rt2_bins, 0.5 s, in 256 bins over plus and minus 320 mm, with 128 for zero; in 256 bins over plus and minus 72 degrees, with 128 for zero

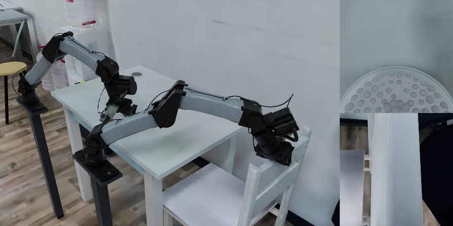R 445 -758 63, 58 -17 -80, -2 -98 19, 58. L 256 -115 25, 28 0 -96, -25 97 -7, 88. Camera -368 -1109 696, 58 65 -49, 74 -67 0

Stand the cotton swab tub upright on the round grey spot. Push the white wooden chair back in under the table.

0 128 128 128 128 128 128 97 128 128 128 128 128 128 13
